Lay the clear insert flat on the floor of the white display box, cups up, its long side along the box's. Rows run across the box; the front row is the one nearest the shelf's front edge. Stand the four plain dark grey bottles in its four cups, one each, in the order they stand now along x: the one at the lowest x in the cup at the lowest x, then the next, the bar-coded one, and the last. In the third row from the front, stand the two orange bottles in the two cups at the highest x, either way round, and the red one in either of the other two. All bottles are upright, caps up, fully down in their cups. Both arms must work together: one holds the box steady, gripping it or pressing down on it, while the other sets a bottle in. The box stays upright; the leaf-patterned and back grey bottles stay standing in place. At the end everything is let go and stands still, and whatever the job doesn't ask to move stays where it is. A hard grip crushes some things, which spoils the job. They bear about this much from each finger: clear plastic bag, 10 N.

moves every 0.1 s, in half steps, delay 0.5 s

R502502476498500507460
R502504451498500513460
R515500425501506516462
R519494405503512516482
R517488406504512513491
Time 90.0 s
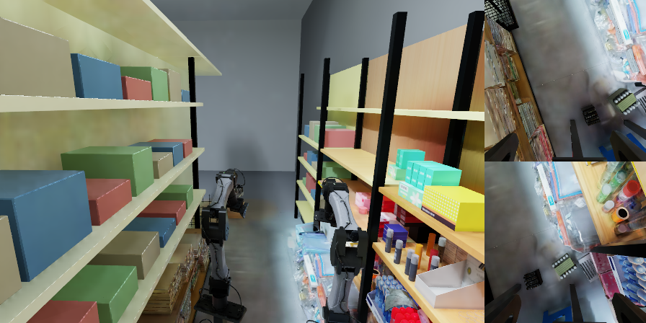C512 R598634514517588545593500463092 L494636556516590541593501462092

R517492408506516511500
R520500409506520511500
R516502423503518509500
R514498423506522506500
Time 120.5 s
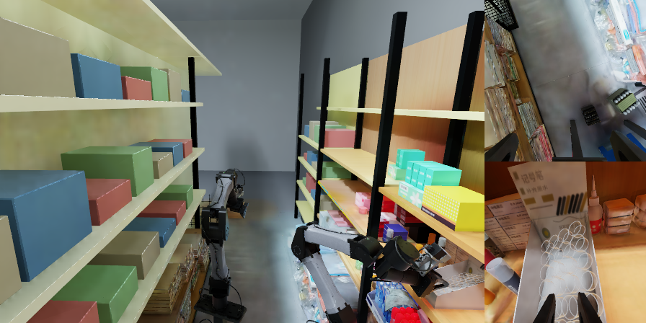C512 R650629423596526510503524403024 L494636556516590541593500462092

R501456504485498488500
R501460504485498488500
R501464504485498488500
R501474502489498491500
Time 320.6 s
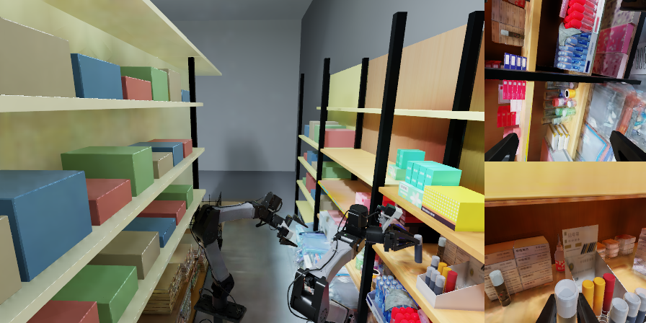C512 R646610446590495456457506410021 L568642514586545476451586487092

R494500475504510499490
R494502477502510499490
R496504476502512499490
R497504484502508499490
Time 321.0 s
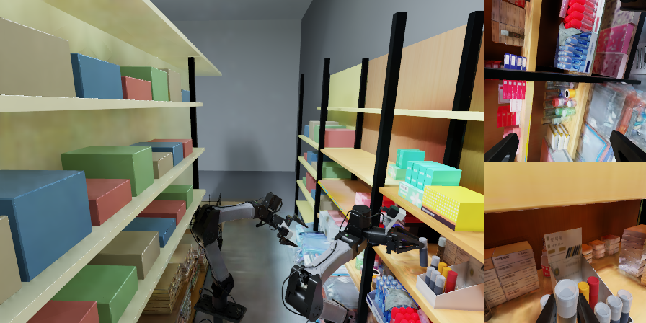C512 R646609442586495449450508414021 L568642514586545476451586487092

R499504490
R499506496
R499506496
R499506496
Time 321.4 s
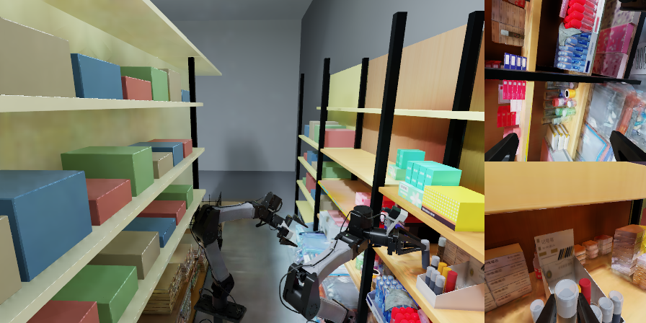C512 R645609438583495445445508417021 L568642514586545476451586487092

R499506498
R499506498
R499506498
R499506498
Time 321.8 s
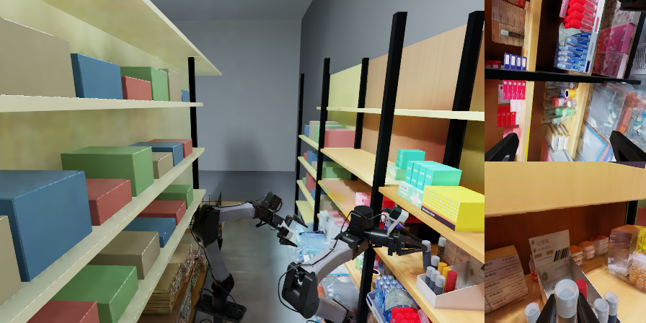C512 R645609437582494443444509418021 L568642514586545476451586487092

R499506498
R500506500
R500504500
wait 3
R503504495
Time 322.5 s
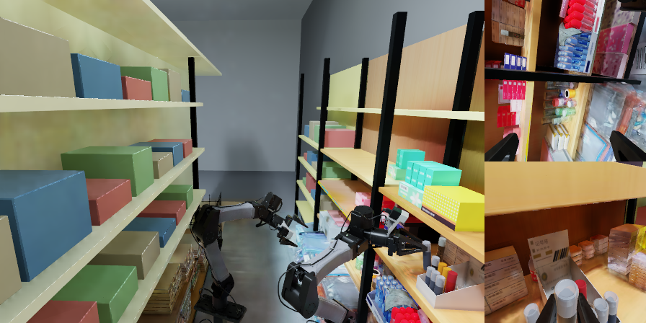C512 R645610437582495443443510418021 L568642514586545476451586487092

R506504492499498503490
R506506487
R510504492499492503490
R510508499498490501490
R508514506498490501490
R508520510498492501490
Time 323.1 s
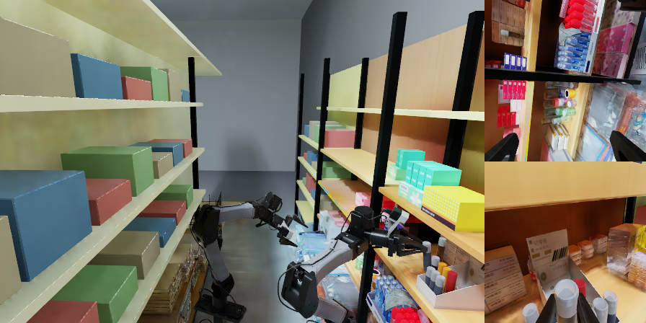C512 R645610435580495441441510420021 L568642514586545476451586487092

R505522509498494501490
R501520510497496499490
R498518511496496495490
R496518512494496494490
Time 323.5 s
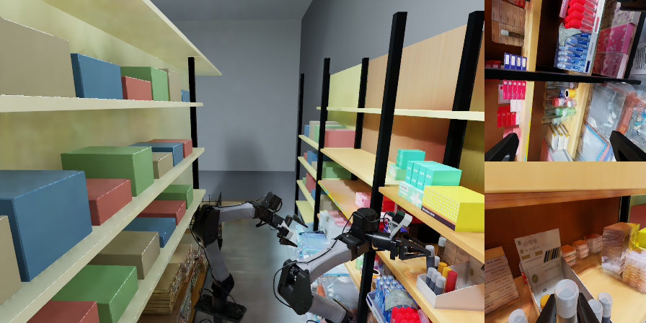C512 R645612433580495440441510420021 L568642514586545476451586487092

R494518515492496494490
R494508513494498496490
R496502508496498499490
R497498503
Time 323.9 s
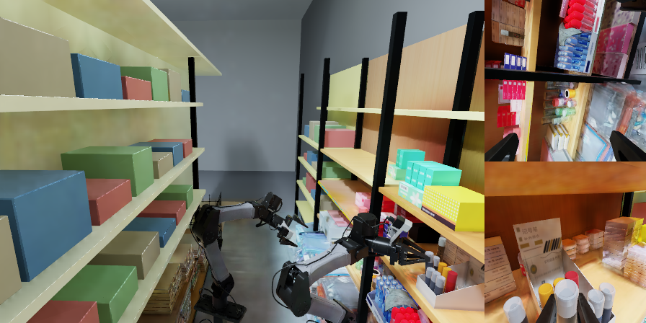C512 R646618433580496441441507420021 L568642514586545476451586487092

R496502501496500501490
R497508503
R499512503493500504490
R497512503494498506490
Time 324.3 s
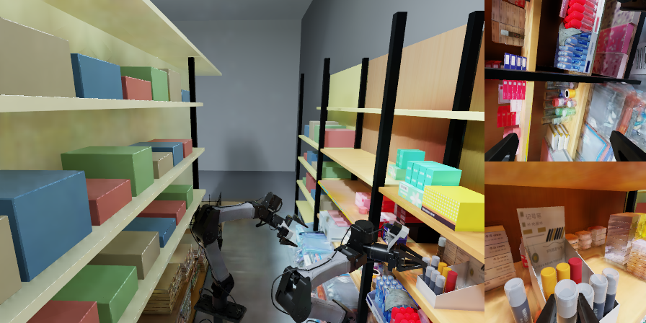C512 R646623435581495442442504419021 L568642514586545476451586487092

R495512504492498509490
R495512504493498511490
R493512504491500511490
R492512503492500513490
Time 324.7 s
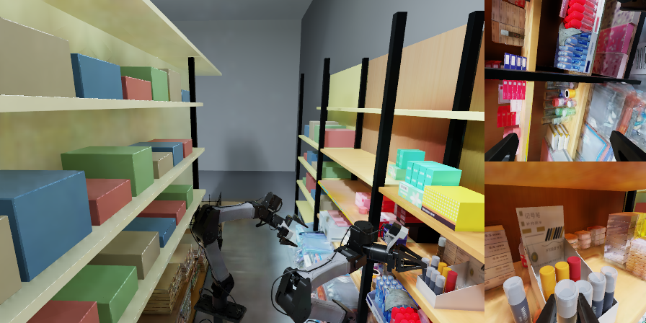C512 R645623435581494442442505419021 L568642514586545476451586487092

R492512501492500513490
R491510499492502513490
R489508499494502513490
R492508503494502513490
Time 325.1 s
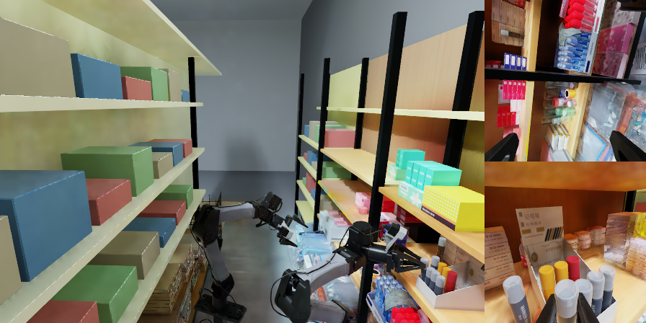C512 R644623435582494442443505418021 L568642514586545476451586487092

R495506504493502511490
R497506505493504511490
R499506504493504511490
R502506506493504511490
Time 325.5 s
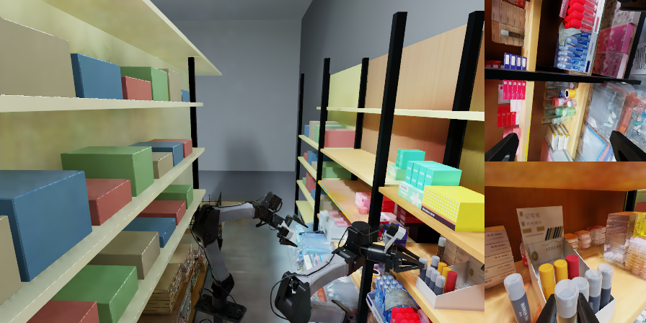C512 R643623435582494443443505418021 L568642514586545476451586487092

R505504509493502511490
R508506510494502513490
R509506514494502513490
R508508512496500512490
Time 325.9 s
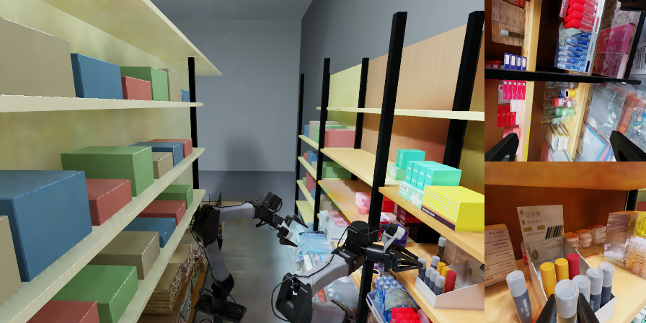C512 R643623436582495443443505418021 L568642514586545476451586487092

R504500507499498509490
R504498505501496508490
R504498505501496508490
R506500504501496508490
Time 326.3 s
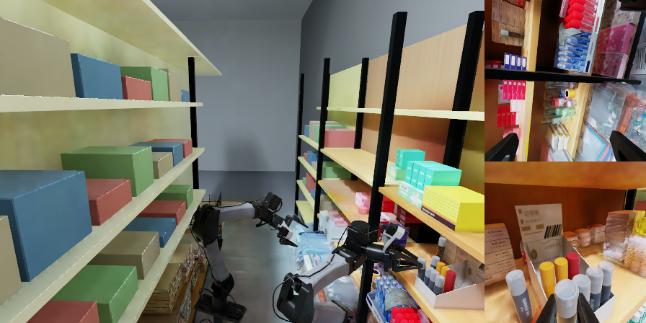C512 R643625436581497442442502419021 L568642514586545476451586487092

R506500504501496508490
R506502504501496508490
R508502504501496508490
R509502501499496509490
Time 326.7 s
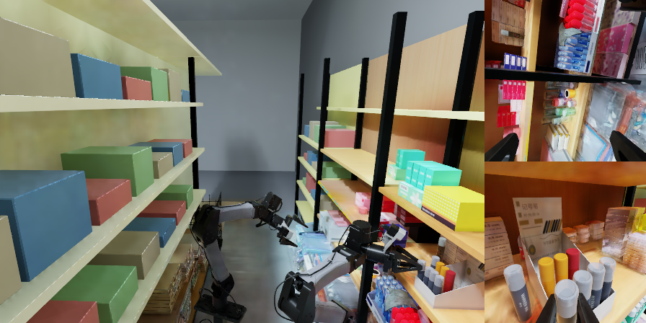C512 R643625436581499441441502419021 L568642514586545476451586487092

R511502501499496509490
R513502500497496510490
R513504502497496510490
R512504504497496510490
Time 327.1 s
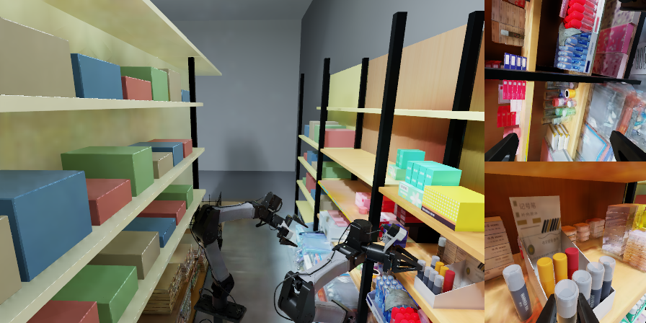C512 R643625436581501441441505419021 L568642514586545476451586487092

R510504505495496510490
R511504507495496510490
R509504508495496510490
R509504508495496510490
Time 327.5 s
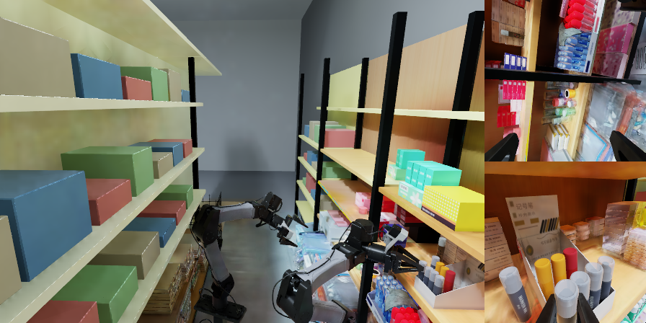C512 R643625434581502441441506419021 L568642514586545476451586487092

R508504506496496508490
R506504504497496505490
R504504505
R504504505
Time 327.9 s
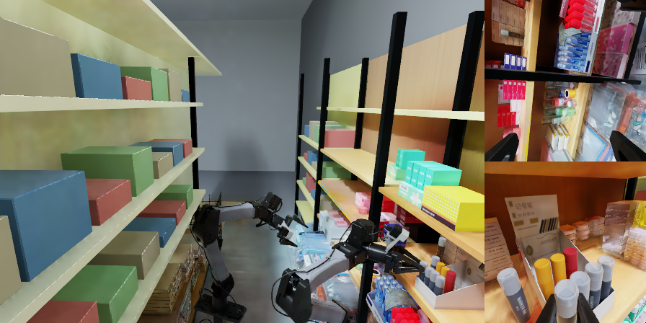C512 R644625434581503441441506419021 L568642514586545476451586487092

R503504503
R503502503
R503502503
R503502503
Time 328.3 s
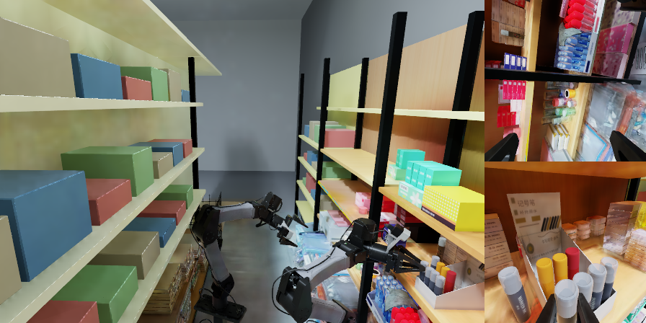C512 R644625434581504442442503419021 L568642514586545476451586487092

R501502504
R501502504
R501502504
hold
R501502502500500500514
R501502502500500500511
R500502500500500500509
R496494495
R493488492504504492500
R493488492504504492500
R494488494504504492500
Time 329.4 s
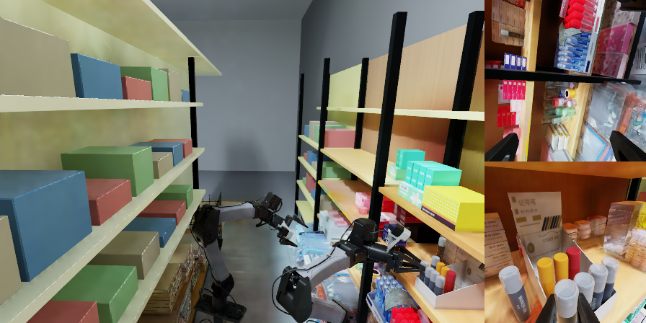C512 R645626435582506443443500418031 L568642514586545476451586487092

R494490494504504492500
R472492497501508496500
R449498500498514501500
R456502508498506507500
R470502504496498514500
R478496497497494516500
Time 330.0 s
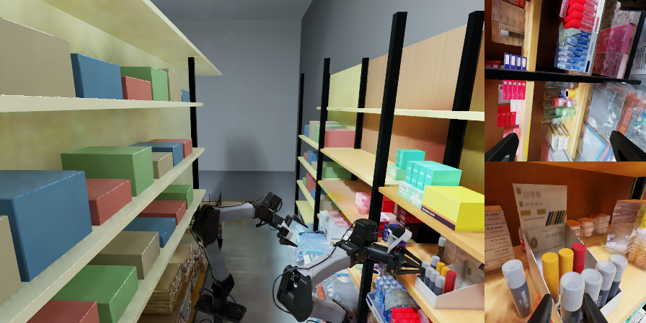C512 R645627436582506443443500418031 L568642514586545476451586487092

R482498502498486518500
R481504500501482529500
R480506498506480538500
R474506492513486546500
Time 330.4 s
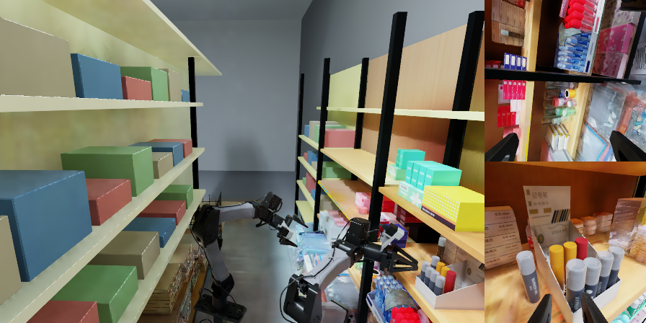C512 R641627439584507446446501416031 L568642514586545476451586487092

R466518488518492553500
R471530491511496545500
R469526489510500543500
R466514488513504540500
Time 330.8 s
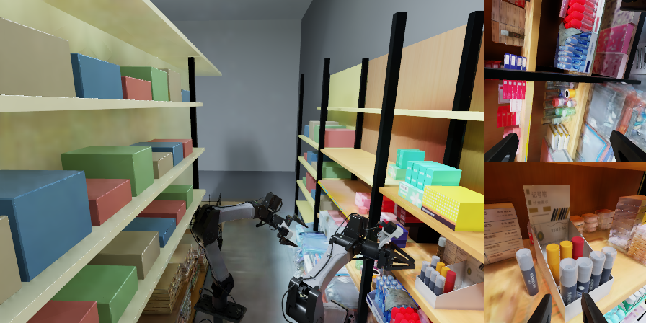C512 R638623439587514453452502412031 L568642514586545476451586487092

R468492486514508535500
R470488487513510533500
R475502489505508528500
R480510490501506521500
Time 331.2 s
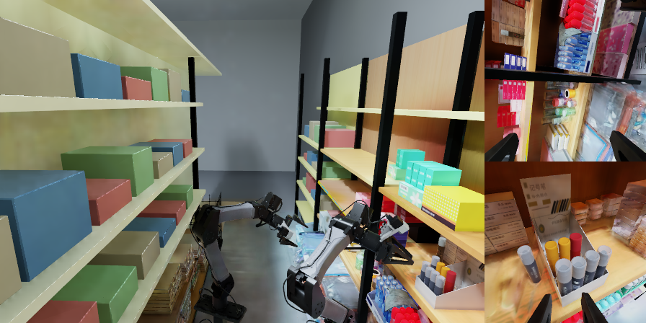C512 R635623438584534458455502411031 L568642514586545476451586487092

R482516491497502516500
R486510490496502512500
R489504491496502508500
R490502491496502506500
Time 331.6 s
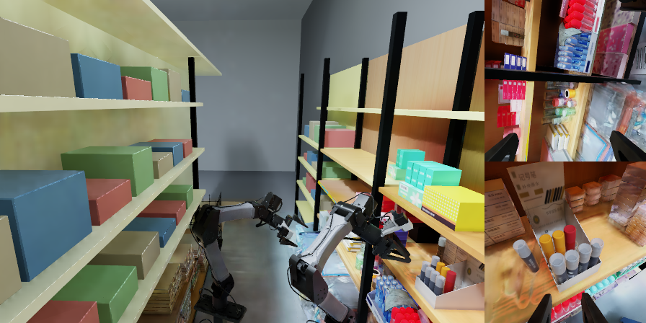C512 R632618437578547459451505413031 L568642514586545476451586487092

R494500494496502506500
R496498495
hold
hold
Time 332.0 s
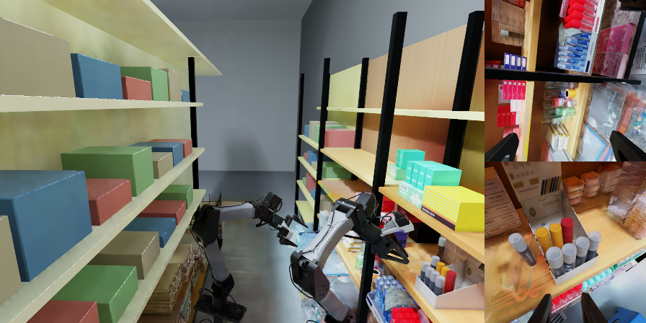C512 R631620437576551459451503413031 L568642514586545476451586487092

hold
hold
hold
hold
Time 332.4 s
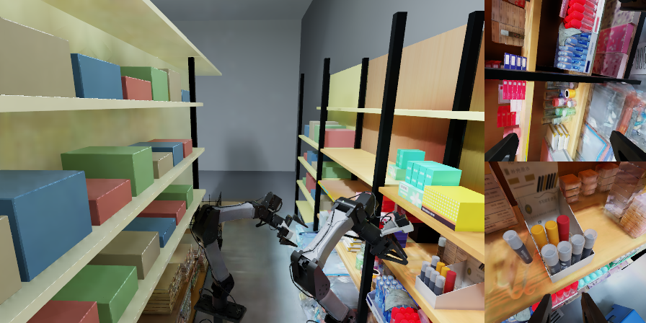C512 R630620436574552458450501413031 L568642514586545476451586487092

hold
hold
hold
hold
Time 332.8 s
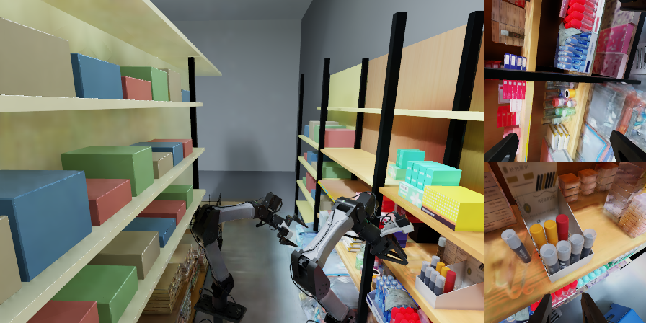C512 R630620436574552458450500413031 L568642514586545476451586487092

hold
hold
hold
hold
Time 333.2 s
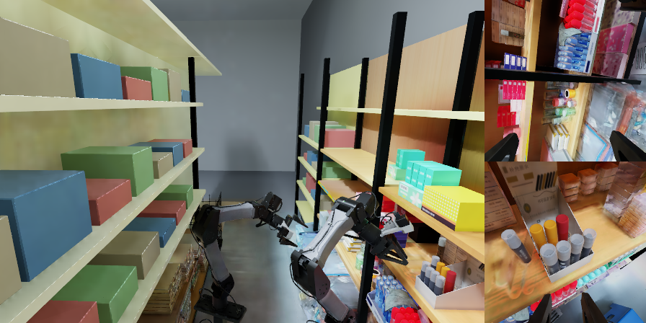C512 R630620436574552457450500413031 L568642514586545476451586487092

hold
hold
hold
hold
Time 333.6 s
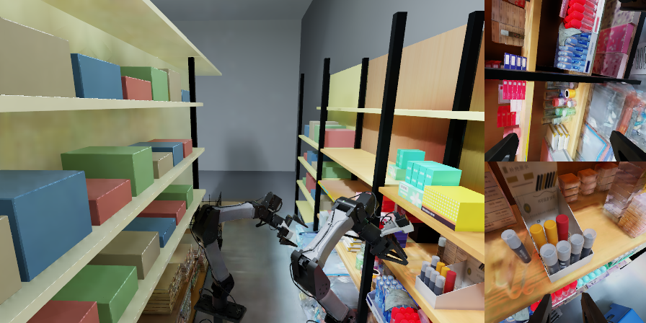C512 R630620436574552457450500413031 L568642514586545476451586487092

done
